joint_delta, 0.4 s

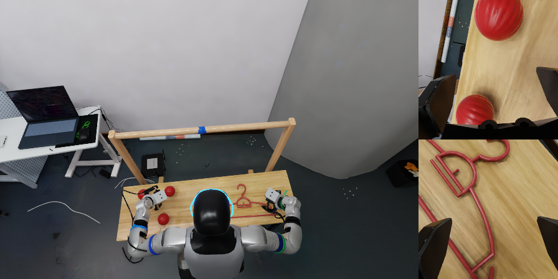R joints -5 -53 -5 19 7 -2 66, 230 -281 94, 42 48 -77, 83 -54 12, 80. L joints -2 58 -1 4 9 9 -41, 264 292 78, 56 -17 -81, -79 -41 -46, 80. Camera -146 10 1238, 55 0 -83, -2 -100 -1

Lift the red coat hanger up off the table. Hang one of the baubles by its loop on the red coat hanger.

R406493590563421484531500 L365556319452687509418500
